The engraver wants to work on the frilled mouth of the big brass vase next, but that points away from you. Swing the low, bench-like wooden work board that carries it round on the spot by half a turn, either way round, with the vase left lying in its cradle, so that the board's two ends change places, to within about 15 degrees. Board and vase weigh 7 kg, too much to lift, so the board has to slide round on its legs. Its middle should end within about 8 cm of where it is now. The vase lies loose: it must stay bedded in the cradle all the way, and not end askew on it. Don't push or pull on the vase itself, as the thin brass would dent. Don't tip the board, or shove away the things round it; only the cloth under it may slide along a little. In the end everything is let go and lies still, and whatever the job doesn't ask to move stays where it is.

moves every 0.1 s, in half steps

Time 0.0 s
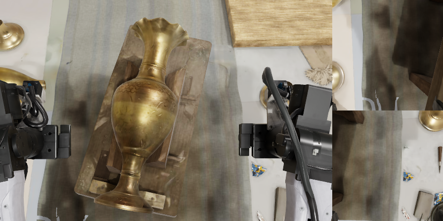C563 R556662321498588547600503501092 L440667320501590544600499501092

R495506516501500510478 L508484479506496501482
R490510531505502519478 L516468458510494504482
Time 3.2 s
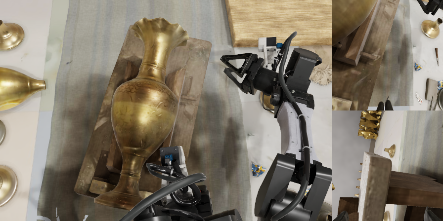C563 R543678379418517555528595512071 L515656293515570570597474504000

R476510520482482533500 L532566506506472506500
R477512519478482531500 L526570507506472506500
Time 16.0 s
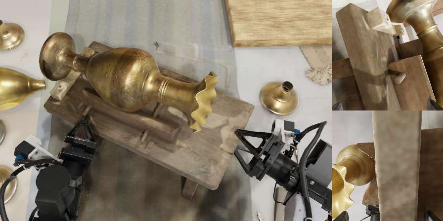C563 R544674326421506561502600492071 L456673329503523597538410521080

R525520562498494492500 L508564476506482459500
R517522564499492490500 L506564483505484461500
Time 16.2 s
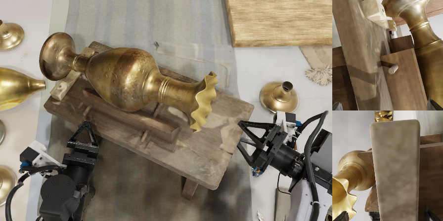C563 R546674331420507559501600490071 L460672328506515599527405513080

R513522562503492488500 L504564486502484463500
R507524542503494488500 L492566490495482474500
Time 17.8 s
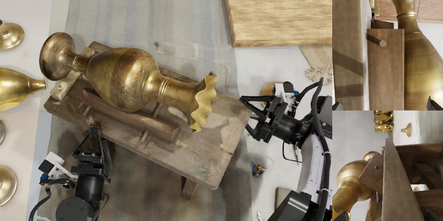C563 R548674345415507551504600493071 L467671326511494599492400495080

R498528503497500493500 L477568500482486503500
R498526503498500492500 L479554499486486503500
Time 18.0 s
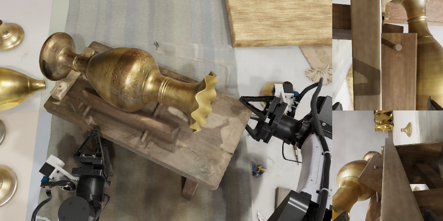C563 R548674345414507551504600493071 L466676326508498600493400499080

R498526503497500493500 L485532498492490502500
R501522503497500493500 L489516498494494501500
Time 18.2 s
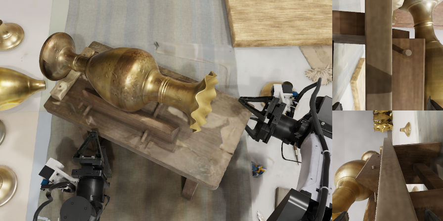C563 R548676345414508551505600493071 L465678326506501600494400501080

R502516501 L496506500
R501510503
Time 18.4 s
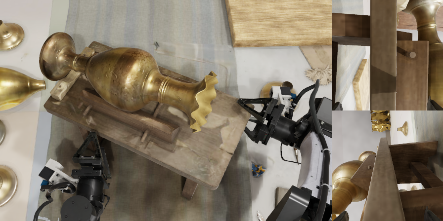C563 R548678345414509551506599491071 L464679326505502600494400502080

hold
hold
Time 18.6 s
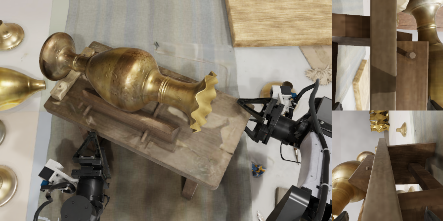C563 R548678346415510551507599492071 L464679326505502600494400502080

R501496498
R501496498
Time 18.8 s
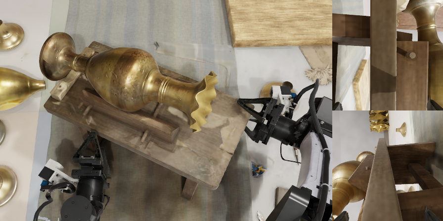C563 R548678345415510551507599492071 L464679326505502600494400502080

R500496500
hold
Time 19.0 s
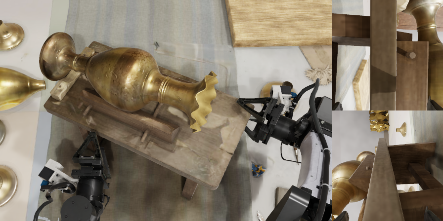C563 R548678346415510551508599492071 L464679326505502600494400502080

hold
hold
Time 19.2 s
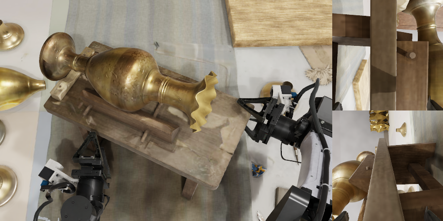C563 R548678346415510551508599493071 L464679326505502600494400502080

hold
R500498507 L504498528500498500500
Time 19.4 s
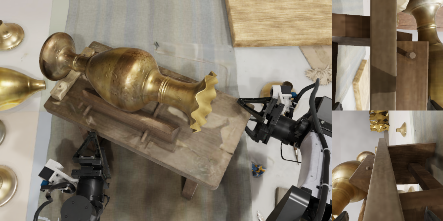C563 R548678346415510551508599493071 L464679327505501600494400502080

R502498515 L507496556500496500500
R501500517 L509502569
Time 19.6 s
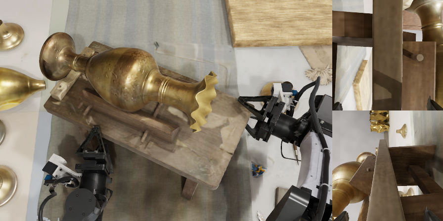C563 R548677347415510551508599494071 L465680330504502600494400503080

R501502517495498504500 L502492565500494500500
R502504513495498504460 L501478540506496499460
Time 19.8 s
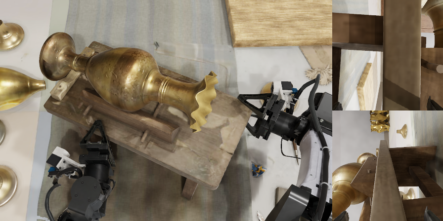C563 R549677348414510551508599494060 L466684336502506600495400506070

R500504507496498502460 L501472522507498497460
R499504502499500502460 L498472511507498497460
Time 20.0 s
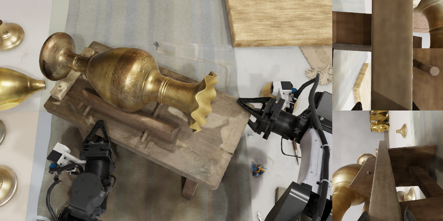C563 R549677349414510551507599493032 L466681337502503600494400503036

R499500502500498500468 L497486508503498499460
R499502502497500501469 L496496507500500500470
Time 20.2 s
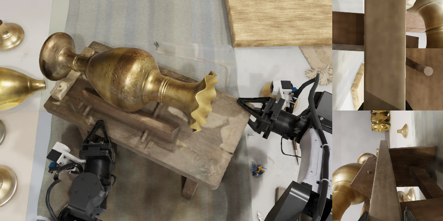C563 R549677349414509550507600494032 L466680337502503600494400503031

R501500503497500501470 L497496505500500500470
R500502500496500500470 L497498505500500500470
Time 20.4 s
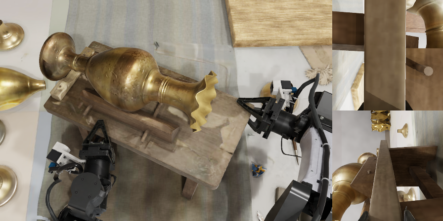C563 R549677349414509550507600494031 L466680337502503600494400503031

R500502496 L497496508
R500500493498502499490 L496496510500502500490
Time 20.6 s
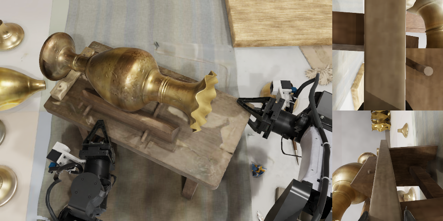C563 R549677349414509550507600494031 L466680337502503600494400503031

R501500484498504499490 L494494513500506500490
R500502474494506501490 L494492517500508500490
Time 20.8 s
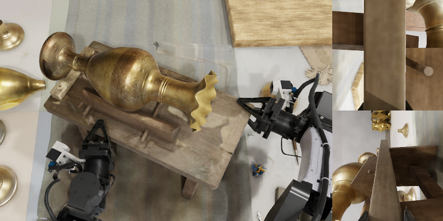C563 R549677349414509550507600495031 L466680338504502600495400503031

R499502460494508501490 L494492522501510498490
R495502447494508501490 L493492526501512498490
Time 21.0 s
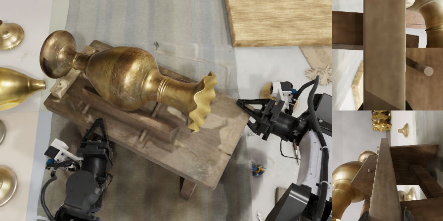C563 R548677348414508550507600495031 L466680338506502600495400503031

R496502434496512500490 L496492533500516500490
R494502426496512500490 L496492537500518500490
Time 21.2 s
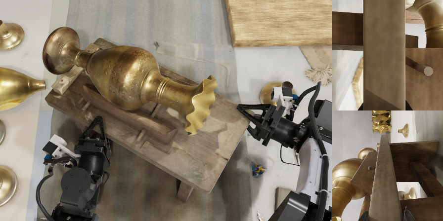C563 R548677343415508553507600495031 L465680340512502599495400503030

R489500415494514499490 L497492543500522500490
R484500412496514500490 L498492546498524499490
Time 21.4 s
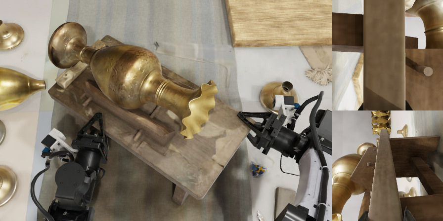C563 R548677338417509555506600494031 L465680343519502598495400503030

R475500404496514500490 L500492549498528499490
R470500401494514501490 L502492553498530499490
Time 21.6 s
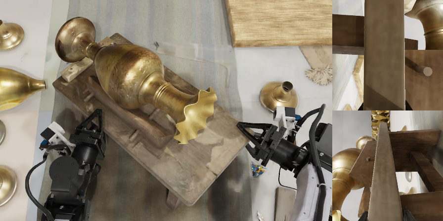C563 R547677331419509559506600493031 L465680344525503597496400504031

R500500500500500500490 L500500500500500500490
R500500500500500500490 L500500500500500500490
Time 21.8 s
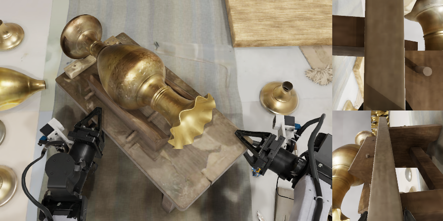C563 R546677328420509559506600493031 L465680345528503596496400504030

R505498508 L495504485498492499490
R503500495 L496506483
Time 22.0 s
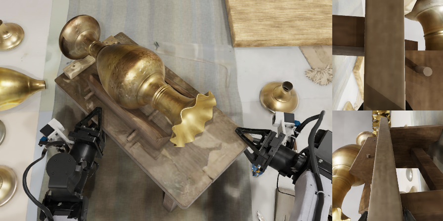C563 R546677329419508558506600494031 L465680345527503596496400504031

R503500495 L498504485
R503500495 L498504485
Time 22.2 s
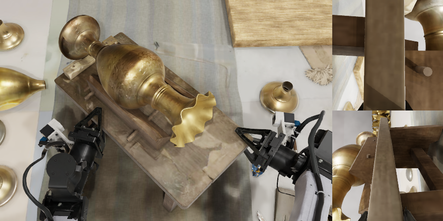C563 R546677329419508558506600494031 L465680345527503596496400504031

R502500497 L498506485
R502500497 L500506486
R498500492496504500490 L500506488498500499490
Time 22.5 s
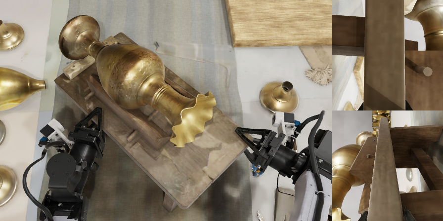C563 R546677329419508559506600494031 L465680345527503596496400504031

R496502488493504500490 L501508491497502501490
R492502479492504502490 L501506494497506501490
